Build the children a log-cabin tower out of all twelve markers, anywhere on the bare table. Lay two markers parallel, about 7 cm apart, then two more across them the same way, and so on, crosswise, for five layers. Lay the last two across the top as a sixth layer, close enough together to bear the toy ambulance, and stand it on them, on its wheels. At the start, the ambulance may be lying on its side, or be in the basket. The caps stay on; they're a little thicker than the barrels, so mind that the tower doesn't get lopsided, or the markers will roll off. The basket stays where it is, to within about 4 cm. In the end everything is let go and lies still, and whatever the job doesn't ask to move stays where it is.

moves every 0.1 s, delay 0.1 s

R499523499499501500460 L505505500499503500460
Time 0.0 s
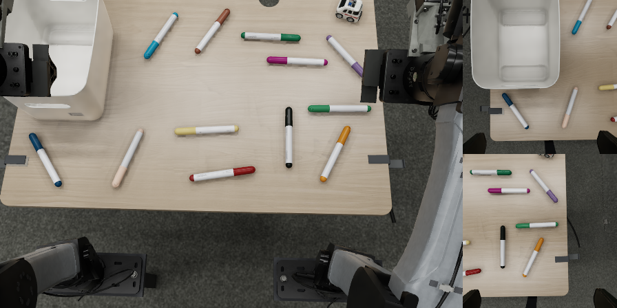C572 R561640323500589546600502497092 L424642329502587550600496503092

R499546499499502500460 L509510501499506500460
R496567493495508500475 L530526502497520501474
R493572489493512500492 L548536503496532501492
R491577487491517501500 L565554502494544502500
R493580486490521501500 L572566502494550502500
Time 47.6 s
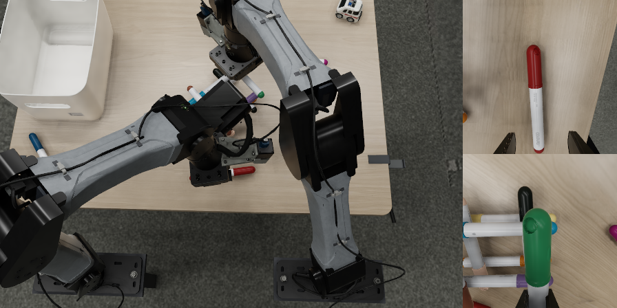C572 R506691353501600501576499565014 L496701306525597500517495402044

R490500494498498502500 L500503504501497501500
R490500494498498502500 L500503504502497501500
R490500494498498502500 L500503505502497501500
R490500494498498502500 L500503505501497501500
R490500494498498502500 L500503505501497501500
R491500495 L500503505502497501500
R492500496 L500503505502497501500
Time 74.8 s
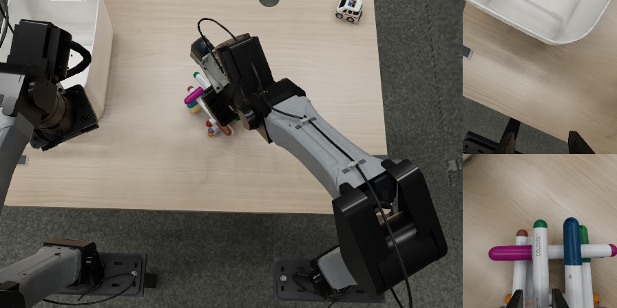C572 R494689342459579546575501567025 L432672319488596525587497549045

R500458500510500506540 L503512494495501498500
R505462502509501505539 L503509496496501499500
R509466505508503504521 L502506498
R527478519504511502510 L501504499
R542486532500517500500 L501504499
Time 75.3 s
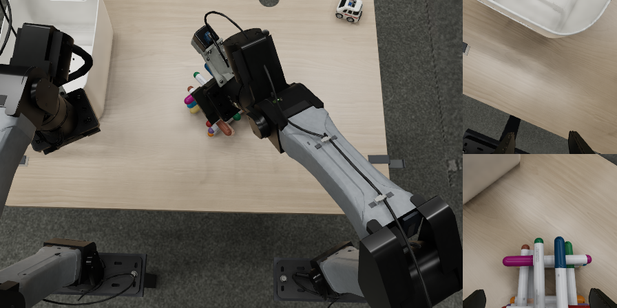C572 R495676342454570555575498566085 L432674317490597523587498549045

R558490546498525499500 L501504499
R562490555498527499500 L501504499
R564495556496529499500 L501503500
R566498556496529499500 L501502500
R566497555496529500500
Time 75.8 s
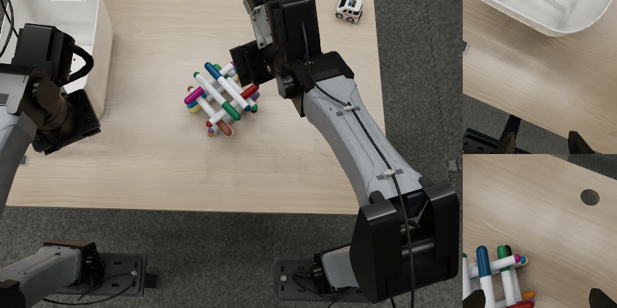C572 R516674358474573563592499539085 L432675317490597521587498549045

R568496555496529500500
R568503554496530500500
R569511554496530500500
R570532552496530501500
R572549552496531501500
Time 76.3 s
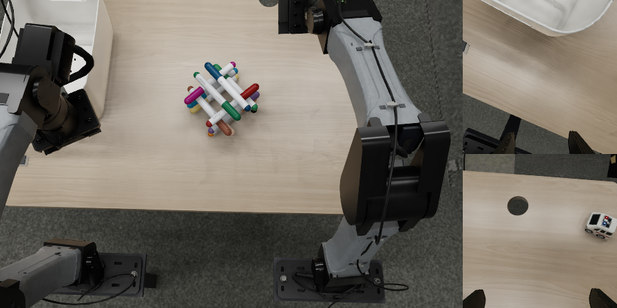C572 R540676380498577563600500503085 L432675317490597521587498549045

R569557548495530502500
R565556545496528502500
R549536533499522501500
R536520522500516500500
R522504513501509500500
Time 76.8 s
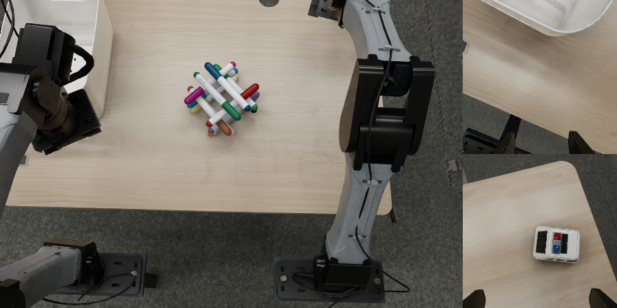C572 R560698396516582555595501470085 L432675317490597521587498549045

R515499509501506499500
R513501505500504499500
R513504504500503499500
R512505503
R512505503
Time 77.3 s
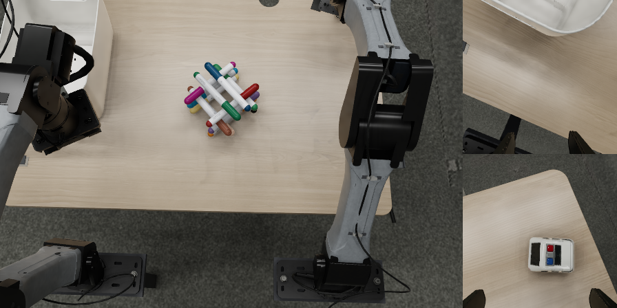C572 R561697398518581555594502466085 L432675317490597521587498549045

R512505503
R512505503
R512505503
R512505503
R511505503
R509504504
R508503504
R508503504
R508503504
R508502504
R508502504
R508502504
R508502504
R508502504
R508502504
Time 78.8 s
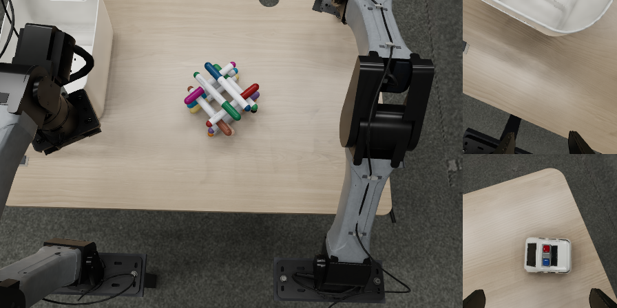C572 R563698398519581555594502466085 L432675317490597521587499549045

R507503502
R505502501
R502500501
hold
hold
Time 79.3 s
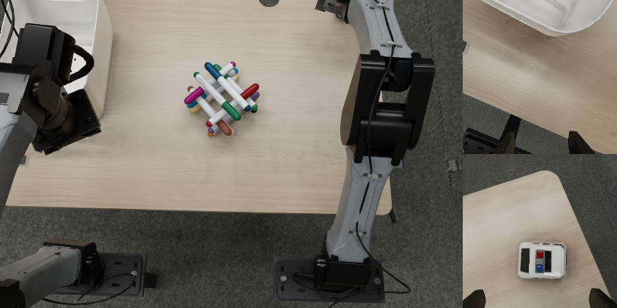C572 R564698399520581555593501464085 L432675317490597521587499549045

hold
hold
R503504503499501500500
R506507507
R509514509499502500500
R511519510
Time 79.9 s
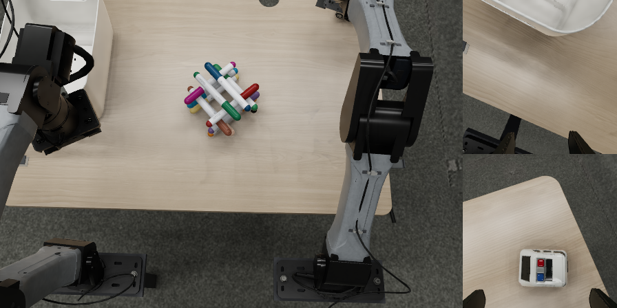C572 R565699401520581555593501464085 L432675317490597521587499549045

R510523509
R508524509500502500500
R505522506
R502519504
R501514501
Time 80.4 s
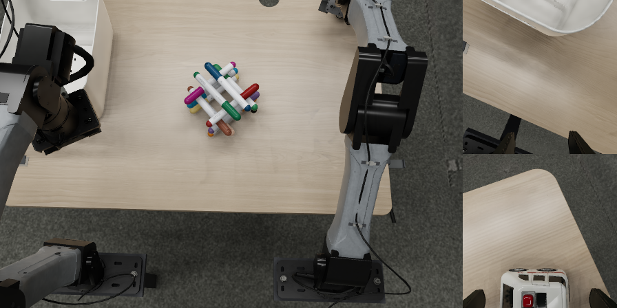C572 R568708405522581554592501462085 L432675317490597521587499549045

R501512498
R501511496
R500512495
R500512494497501501463
R500513493497501501463
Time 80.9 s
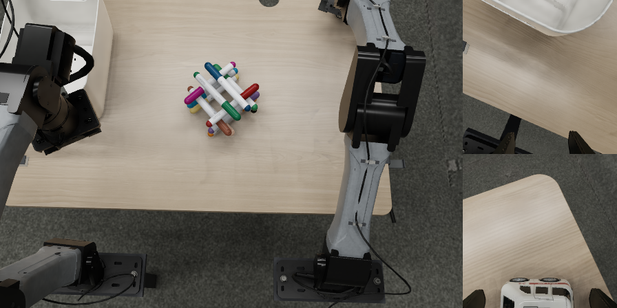C572 R569709406522580556592501462076 L432675317490597521587499549045

R500511494497500501483
R500510494497500501494
R500510494498500501494
R500510494498500501494
R500502495499500500504
R500494496500500500500
R500480498503500500500
R500466500506500500500
R496456497506501500500
R492445494507501499500
R475427480506504499500
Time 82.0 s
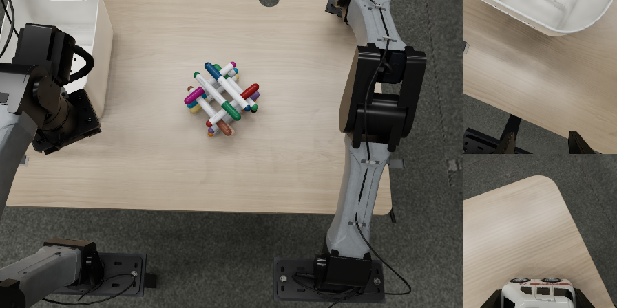C572 R569707406522580556592502461055 L432675317490597521587499549045

R460416467505506500500
R443422457504508500500
R433433454505509500500
R434459449503511500500
R439479446502513501500
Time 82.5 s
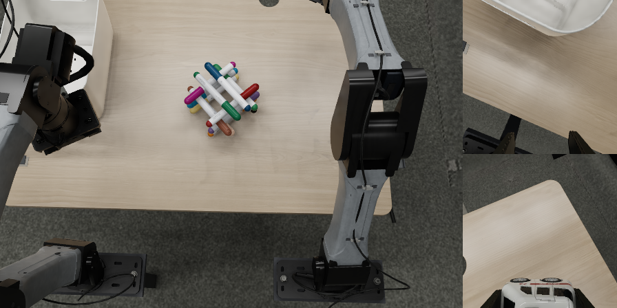C572 R552683393527579556589501455055 L432675317490597521587499549045

R443489444501514501500
R445490444502514501500
R445486445504515501500
R445483445505515501500
R445484446505516501500
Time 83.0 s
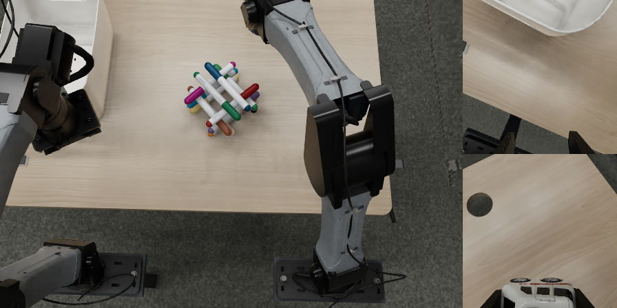C572 R525683371534582547584497445055 L432675317490597521587499549045

R446485448506516502500
R445482452509516503500
R442483456510516504500
R444490458508516504500
R447498461506515503500
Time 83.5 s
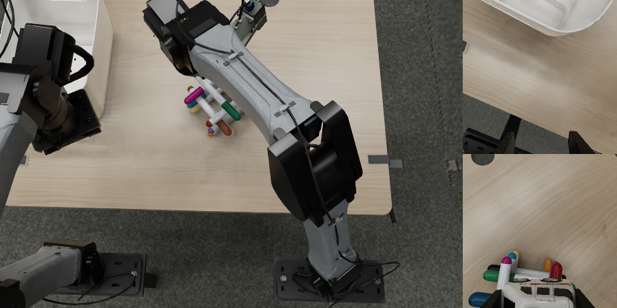C572 R501678348541582541576495435055 L432675317490597521587499549045

R463500472506513503500
R476499483506510504500
R489497492505507503500
R496496495503504501500
R497498495
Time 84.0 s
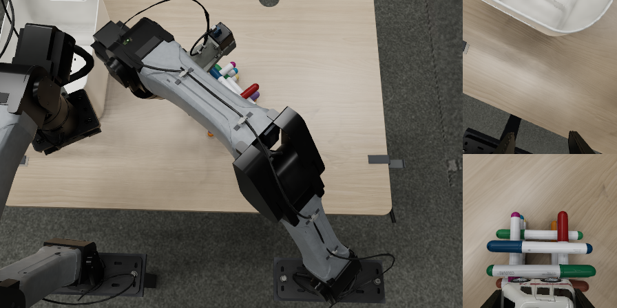C572 R489679339543582539567500426055 L432675317490597521587499549045

R498499495
R497499496
R497499495
R498499495
R498499495
R498499495
R498499495
R498499495
R498499495
R498499496
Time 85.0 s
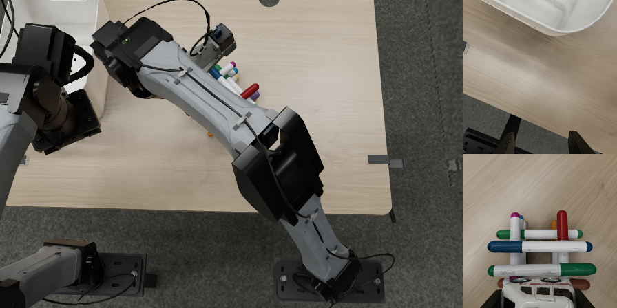C572 R489678339543582539566501425055 L432675317490597521587499549045

R499499497
R501499499
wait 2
R503500501501500500500
R505500502502500501500
R512500505503499502500
R518499506503499503500
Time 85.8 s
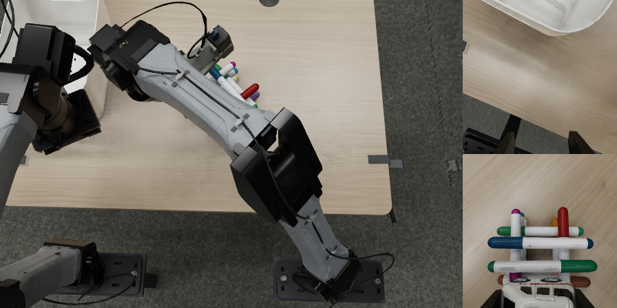C572 R488680339543581539567501425055 L432675317490597521587499549045

R523493507504498504500
R527489510505499505500
R526490508504499504500
R522493505502498502500
R516494502
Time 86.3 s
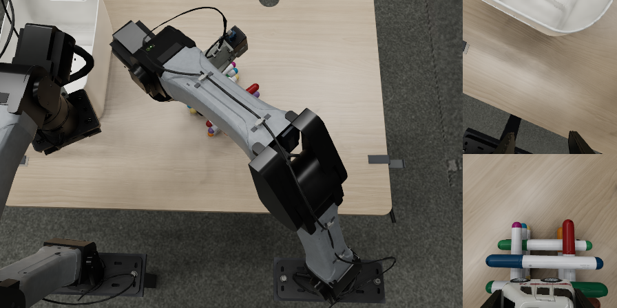C572 R493682342538581544567509426055 L432675317490597521587499549045

R512494501
R509492500
R509491500
R509491500
R508491500502500502500
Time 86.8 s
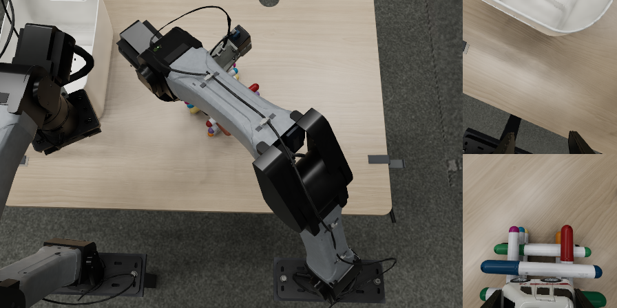C572 R495683343538581544568508427055 L432675317490597521587499549045

R508491500502500503500
R508490499
R509490499
R508490499
R508491500
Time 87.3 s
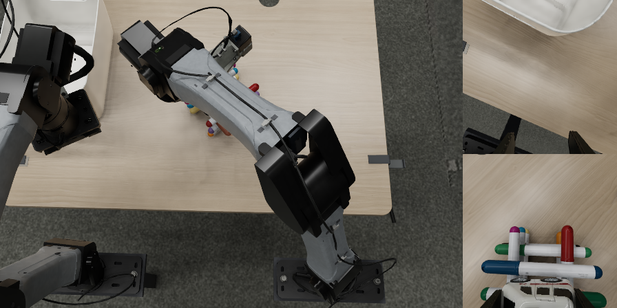C572 R495683343537581545569509428055 L432675317490597521587499549045

R508492500
R508492500
R508492500
R508492499
R508491499
R506492500
R504495499
R504496499
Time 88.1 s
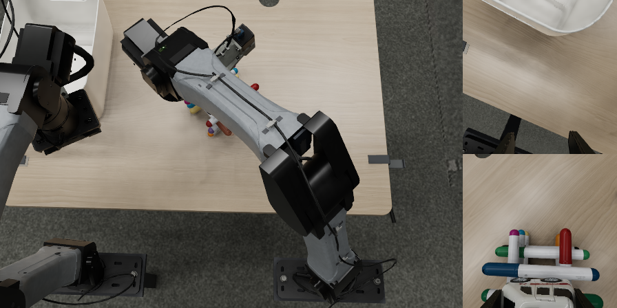C572 R496682343537581545568510428055 L432675317490597521587499549045

R504495499
R504496499
R504496499
R504496499
R504495499
R504495499
R503496500
R503497499
R503498499
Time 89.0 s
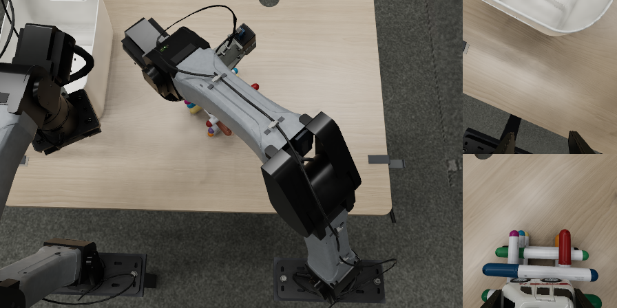C572 R496681343536581546568510428055 L432675317490597521587499549045

R503498499
R502497500
R502497500
R502499500499501500500
R502502500
R502503501
R501506501498500499500
R502509500497500498500
R502510500497501498500
R502513500496501498500
R501516501496501497500
R501516501496501497500
R501517501495500497500
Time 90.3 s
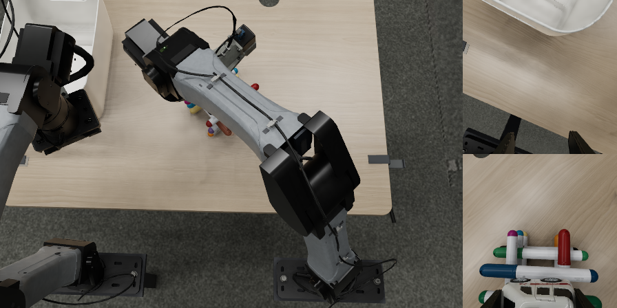C572 R496682343537581545568509428055 L432675317490597521587499549045

R501516501496500497500
R501516500496500497500
R502517500495501497500
R502519500495501496500
R502518500495500497500
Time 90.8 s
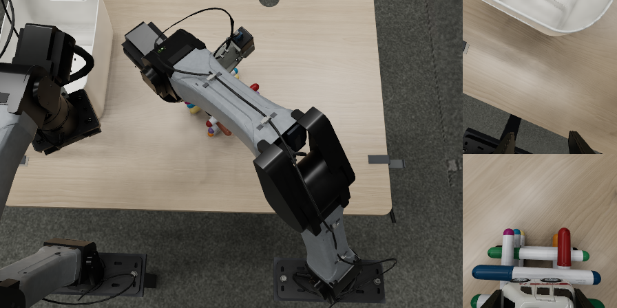C572 R496685343539582543569506427055 L432675317490597521587499549045

R501517501496501497500
R502516500496501497500
R502517500496501497500
R502517500496500497500
R502519499495500496500
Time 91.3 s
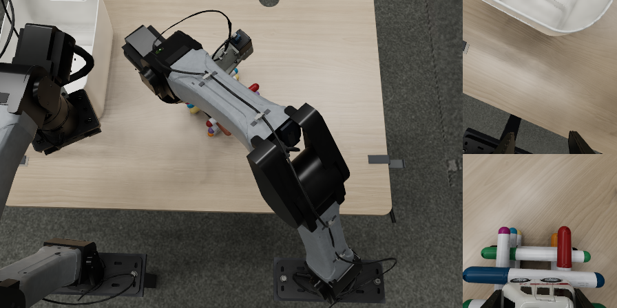C572 R496687343540581542569503427055 L432675317490597521587499549045

R502520499495501496500
R500500500500500500500
R500500500500500500500
hold
hold
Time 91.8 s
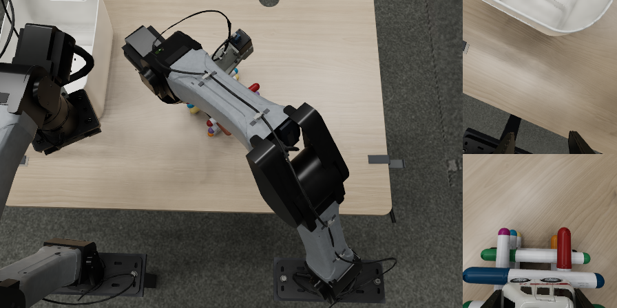C572 R497687343541581542569503427055 L432675317490597521587499549045

R500501499499500500537
R500501499499500500537
R500501499500500500519
R500500500
hold
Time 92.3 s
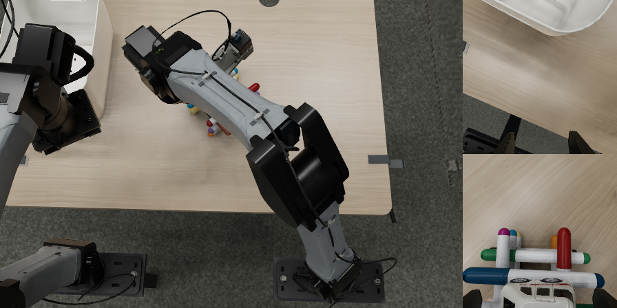C572 R497687343541581542569503427091 L432675317490597521587499549045

hold
R500495499501500501500
R500489499502500502500
R500478499505500505500
R501467499507500507500
R502459498509500509500
R502458497509500509500
R503463496508500508500
R503468496507500507500
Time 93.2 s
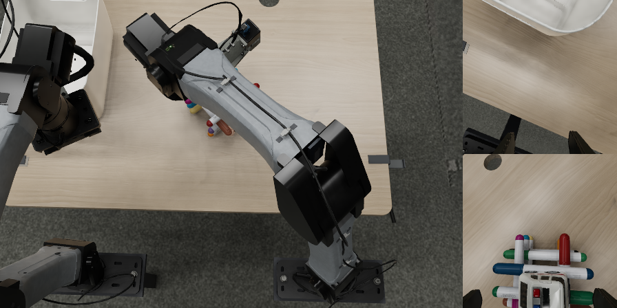C572 R497675343534580550568516428091 L432675317490597521587499549045

R509475493503498506500
R514480491499496506500
R535494482486488507500
R552507474474481507500
R560519467466476507500
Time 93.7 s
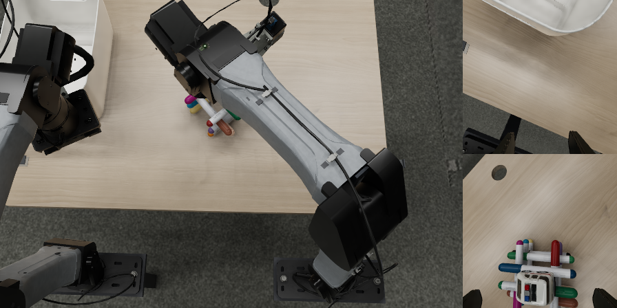C572 R506666339526583550568521430091 L432675317490597521587499549045

R556526463462471508500
R534525469469474507500
R515519479478478507500
R499510487488484507500
R495506492493490505500
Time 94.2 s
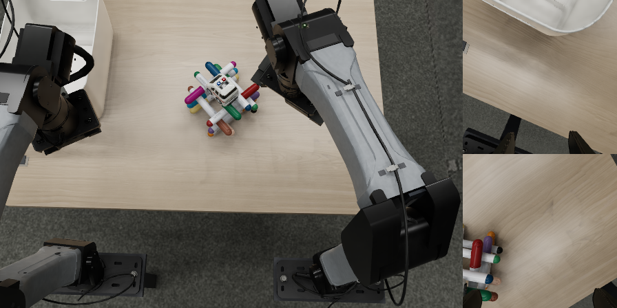C572 R529671330515597520581500442091 L432675317490597521587499549045

R495505494496494504500
R496504495497497503500
R497503495497498503500
R497502496498499503500
R497502496498499503500
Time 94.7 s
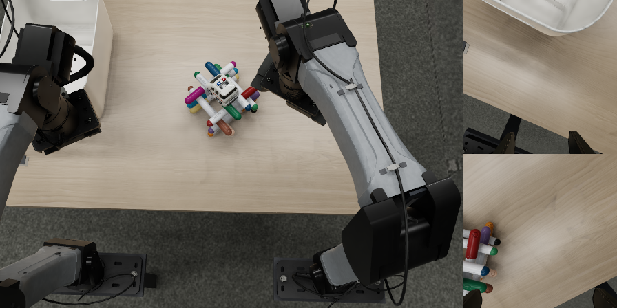C572 R528672330512598518585499447091 L432675317490597521587499549045

R498502496498499502500
R498502496498499502500
R498502496498499502500
R498502496498499502500
R498502496498499502500
R498502497
R499501498
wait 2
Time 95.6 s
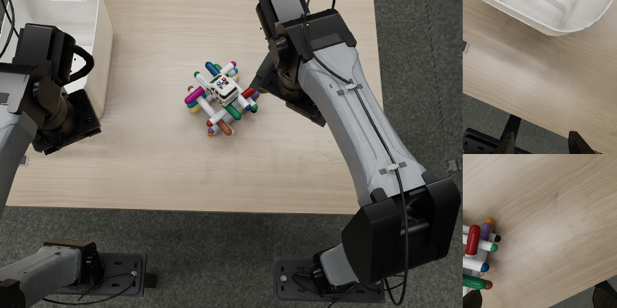C572 R528672329510598517586500448091 L432675317490597521587499549045

hold
hold
hold
hold
hold
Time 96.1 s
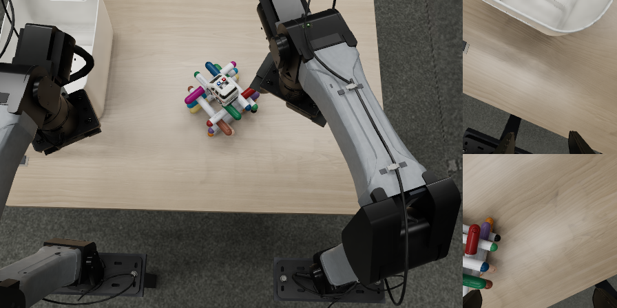C572 R528672329510598516586500448091 L432675317490597521587499549045

hold
hold
hold
hold
hold
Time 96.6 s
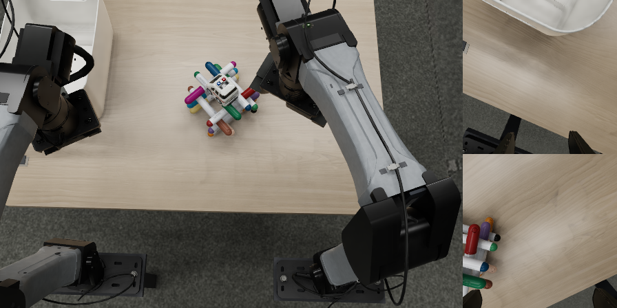C572 R528672329510598516586500448091 L432675317490597521587499549045

hold
hold
hold
hold
hold
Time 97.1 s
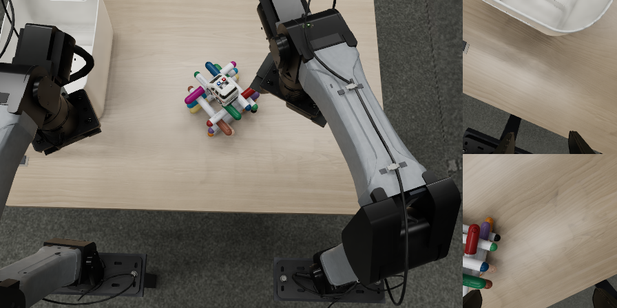C572 R528672329510598516586500448091 L432675317490597521587499549045

done
